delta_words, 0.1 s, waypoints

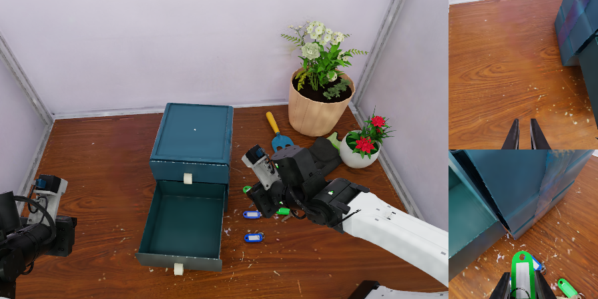R 71 617 397, -52 68 52, 74 4 67, 22. L -327 586 298, 8 70 71, 99 0 -10, 13. Camera 776, 0 76 65, 100 0 0

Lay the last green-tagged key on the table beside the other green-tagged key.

R right 41 down 36 near 7 tipaway 2 ccw 13 tipleft 4 close 22 L near 1 tipaway 0 close 1
